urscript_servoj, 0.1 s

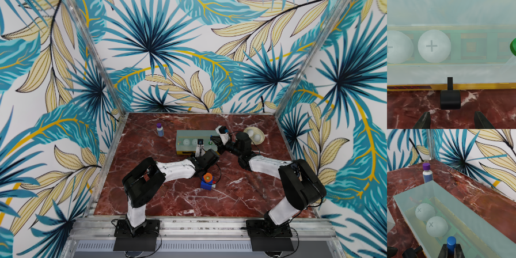R joints 24 94 44 34 -24 -8, 402 -58 168, 64 72 -26, 75 -66 0, 7. L joints -53 107 64 -11 -38 -40, 346 12 82, 76 -1 -65, -1 -100 0, 43. Camera -106 55 889, 62 -1 -78, 0 -100 1
servoj([0.4114, 1.6468, 0.7760, 0.5971, -0.4136, -0.1322]) # right
rq_move(236) # right
servoj([-0.9253, 1.8599, 1.1203, -0.1919, -0.6591, -0.7007]) # left
rq_move(136) # left

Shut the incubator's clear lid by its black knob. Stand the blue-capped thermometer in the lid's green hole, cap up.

servoj([0.4100, 1.6702, 0.7446, 0.6810, -0.4122, -0.1097]) # right
rq_move(255) # right
